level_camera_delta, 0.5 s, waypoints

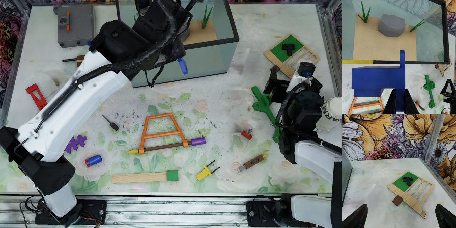R 339 713 384, 18 23 96, 98 -3 -18, 94. L -17 568 379, 20 80 57, 92 -35 17, 12. Camera 844, -1 94 34, 100 2 0

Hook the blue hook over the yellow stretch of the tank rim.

R500500500 L461527501485502537488
